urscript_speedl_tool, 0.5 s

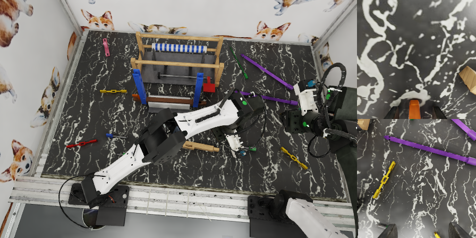R 361 619 283, -7 82 57, 99 0 13, 51. L 174 788 274, -1 100 0, -91 -1 -41, 35. Camera 801, 1 92 40, 100 -1 0

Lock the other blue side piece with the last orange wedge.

speedl(in_tool([0.000, 0.000, 0.000, 0.00, 0.00, 0.00]), a=5) # right
rq_move(109) # right
speedl(in_tool([0.000, -0.001, -0.001, -0.01, 0.00, 0.00]), a=5) # left
rq_move(166) # left
